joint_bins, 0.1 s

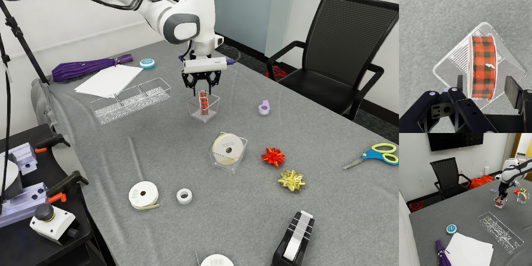R joints -6 46 -1 -85 3 131 -68, 708 -68 104, 1 2 -100, -85 52 1, 55. Camera 261 -722 632, 40 62 -68, 81 -58 -5

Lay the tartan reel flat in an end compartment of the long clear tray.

129 128 127 127 129 128 128 161
